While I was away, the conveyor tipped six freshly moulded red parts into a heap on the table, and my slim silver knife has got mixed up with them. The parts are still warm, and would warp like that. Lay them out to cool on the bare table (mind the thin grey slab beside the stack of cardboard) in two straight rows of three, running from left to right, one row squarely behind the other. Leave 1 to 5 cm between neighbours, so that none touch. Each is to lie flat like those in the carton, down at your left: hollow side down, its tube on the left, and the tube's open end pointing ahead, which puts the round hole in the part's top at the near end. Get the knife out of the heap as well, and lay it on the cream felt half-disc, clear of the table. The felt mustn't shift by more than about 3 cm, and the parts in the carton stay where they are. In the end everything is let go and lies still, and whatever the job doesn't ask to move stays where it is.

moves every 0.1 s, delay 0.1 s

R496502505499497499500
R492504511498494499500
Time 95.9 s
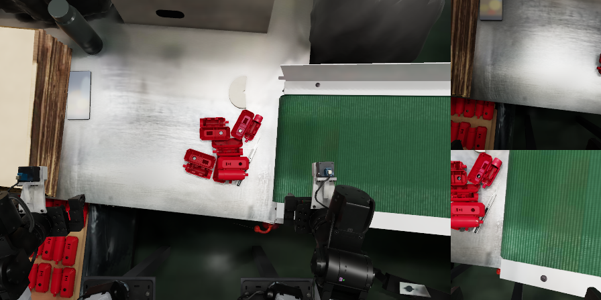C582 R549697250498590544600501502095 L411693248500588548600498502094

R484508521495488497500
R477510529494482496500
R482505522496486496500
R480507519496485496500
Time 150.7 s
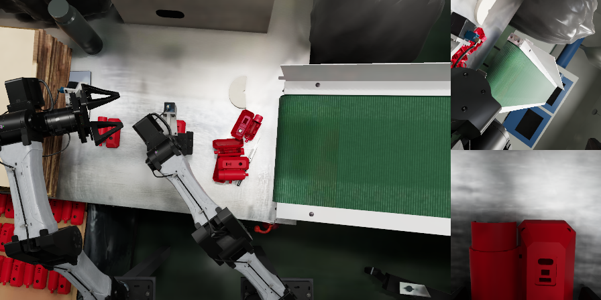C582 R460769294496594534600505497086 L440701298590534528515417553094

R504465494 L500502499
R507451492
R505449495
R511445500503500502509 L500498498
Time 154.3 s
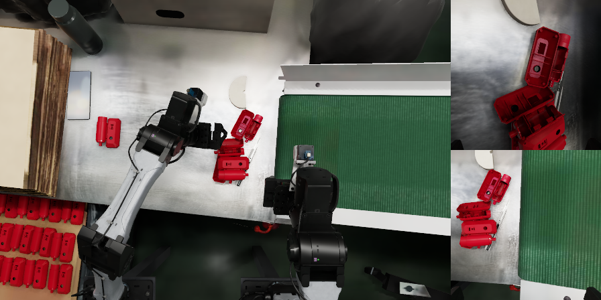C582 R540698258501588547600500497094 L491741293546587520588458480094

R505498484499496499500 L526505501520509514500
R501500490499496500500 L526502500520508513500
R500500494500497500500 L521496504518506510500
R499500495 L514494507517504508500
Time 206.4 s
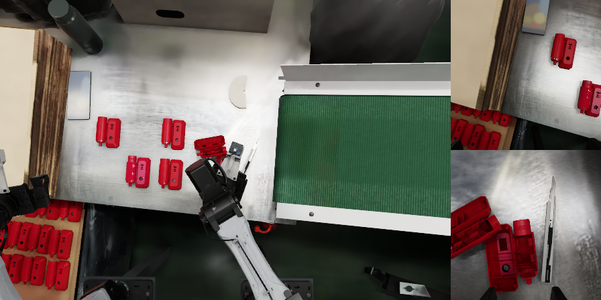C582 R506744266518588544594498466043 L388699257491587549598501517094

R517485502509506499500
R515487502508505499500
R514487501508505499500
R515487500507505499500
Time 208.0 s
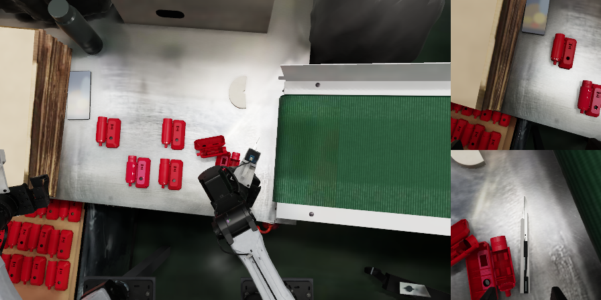C582 R514739266524582552591500459043 L388699257491587549598501517094

hold
hold
hold
R500509505499499500486
R501517509498499501486
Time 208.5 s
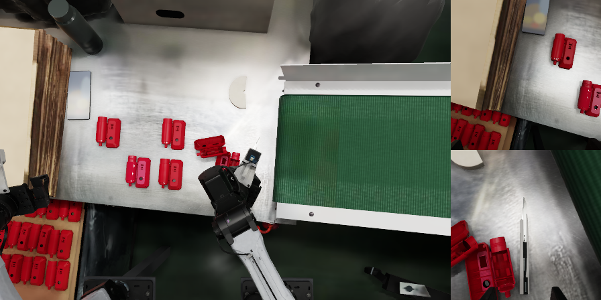C582 R515739266524582552591500458036 L388699257491587549598501517094

R503530515497499501492
R504543517495498501500
R502544516494496502500
R500544516495495503500
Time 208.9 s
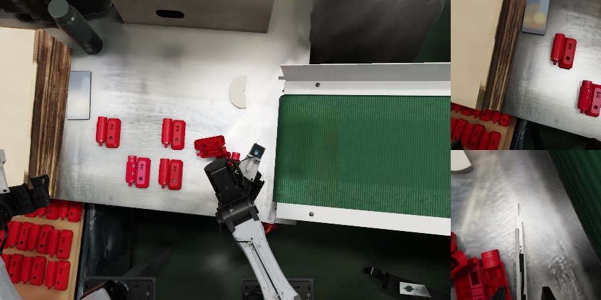C582 R518749271526583549589498455029 L388699257491587549598501517094

R499539516496495504500
R498535514497495504500
R496532510497495503500
R495528507498495503500
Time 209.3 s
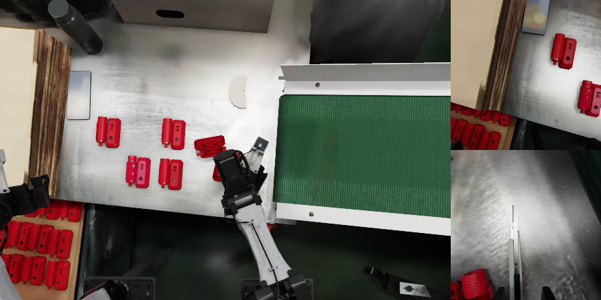C582 R520757275525585547589499455029 L388699257491587549598501517094

R494525505498495503500
R494523503498495502500
R494521502498496502500
R494520500498496502500
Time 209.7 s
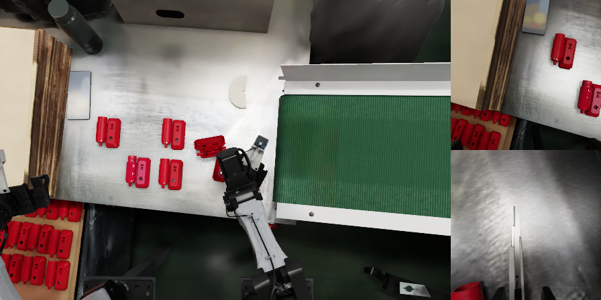C582 R520763277524585548590500456029 L388699257491587549598501517094

R495520499497496502500
R495517498497496501500
R495516499497496501500
R495517498497496501500
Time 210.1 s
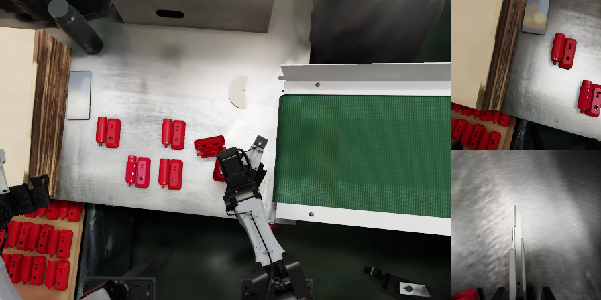C582 R520765277523585548590500456029 L388699257491587549598501517094

R495518497497496501500
R496516496496496501500
R496513496496496501500
R495511497497496501500
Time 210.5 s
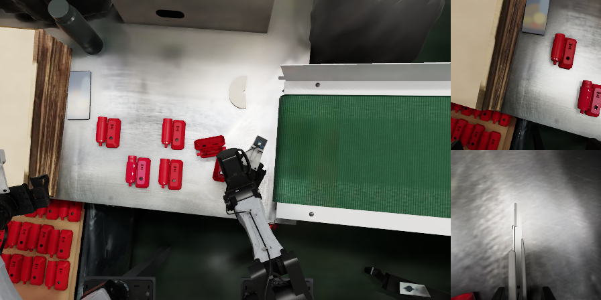C582 R520767277523585548590500456029 L388699257491587549598501517094

R495511497497497501500
R495511497496497501500
R496510496496497501500
R497506497498498501500
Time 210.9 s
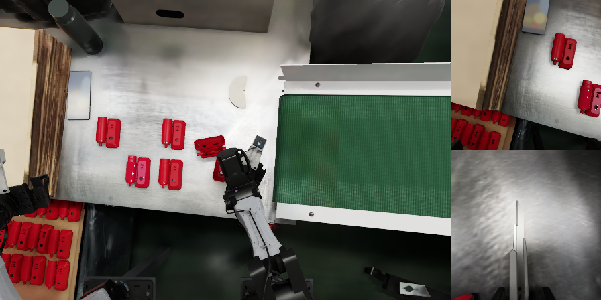C582 R520770277522586547591500458029 L388699257491587549598501517094

R498502498
R499502498
R499502497
R499502497
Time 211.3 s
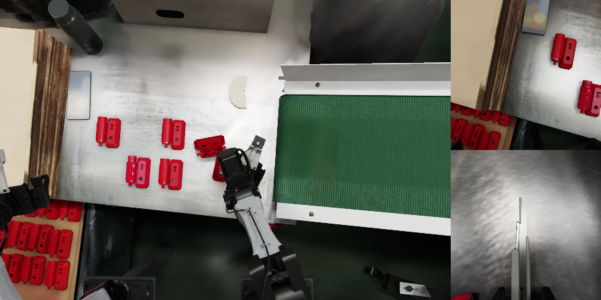C582 R519770277521585547591500458029 L388699257491587549598501517094

R499502497
R500502497
R500502497
R500502497
R501502497
R501502497
R501503498
R500504498
R500504498
R500505498
R500505498
R501505498
R501505498
R501505498
R500505498498500500481
R501505498498500500481
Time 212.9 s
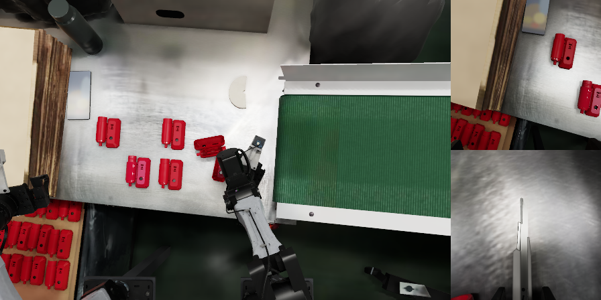C582 R519770278520585548591502459024 L388699257491587549598501517094

R502504497498500499490
R503504496498500498500
R502504496498500498500
R503504496498500498500
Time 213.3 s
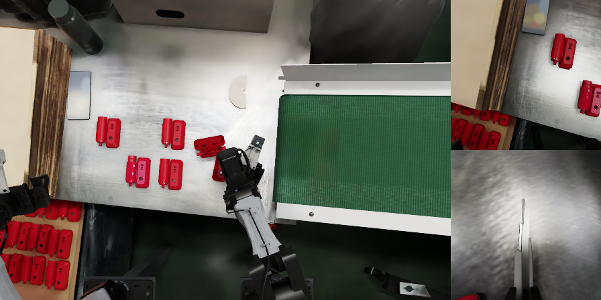C582 R518770278519585549591503459012 L388699257491587549598501517094

R503504496498500498500
R503504496498500498500
R503504496
R503504496
R502494496498500498500
R501485495498501498500
R500469494498500498500
R499454495
R492445513500496500500
R484438537504493502500
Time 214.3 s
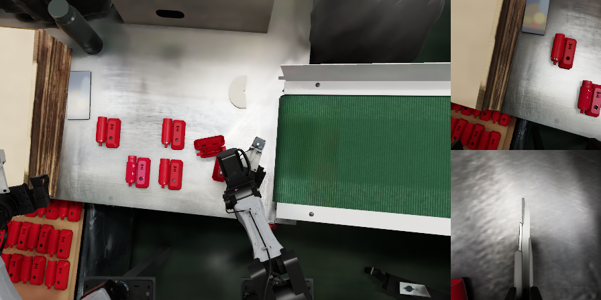C582 R520768274522589541591496459012 L388699257491587549598501517094

R480444554507491503500
R483460554506490502500
R487477547502489501500
R490481547502489501500
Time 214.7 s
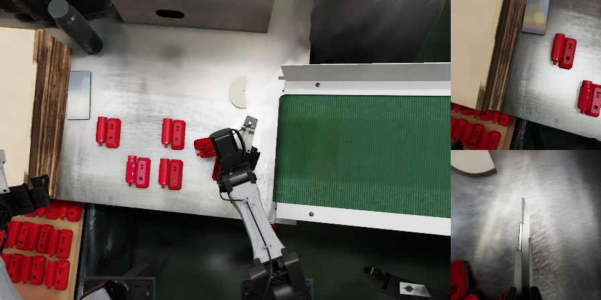C582 R513757288517589543595497469012 L388699257491587549598501517094

R490476552504489502500
R489471555506488502500
R490472556507487502500
R491474555507487502500
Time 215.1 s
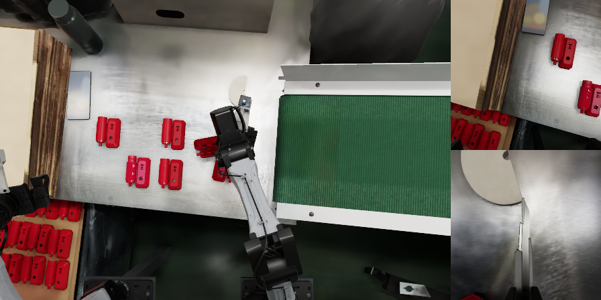C582 R511757300513590542597497477012 L388699257491587549598501517094

R493477553507487502500
R494477539507490502500
R495477535507490502500
R496476533507491502500
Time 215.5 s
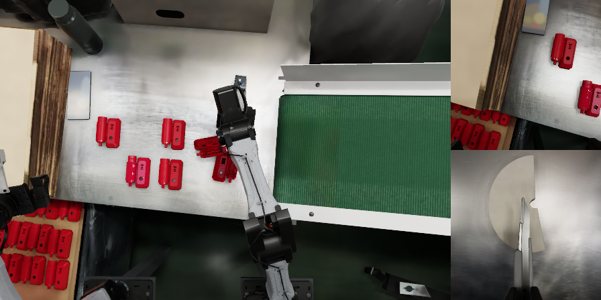C582 R509758312507590542599497488012 L388699257491587549598501517094

R496475538509491502500
R498476534509492502500
R499476529508494502500
R498475526508495502500
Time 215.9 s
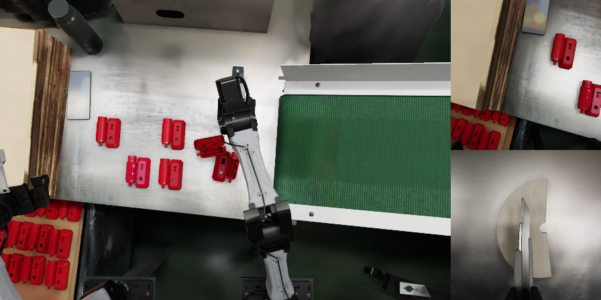C582 R509759319503591542600498496012 L388699257491587549598501517094

R498474525509495502500
R498474523509496502500
R499475523509496502500
R499474525509496502500
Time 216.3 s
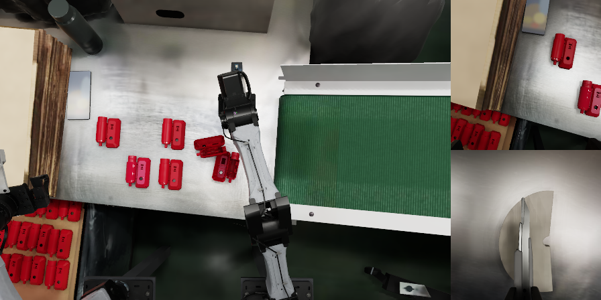C582 R509759322502591542600498500012 L388699257491587549598501517094

R500474524509497502500
R499474521509498502500
R499474517509499502500
R499473516509499502500
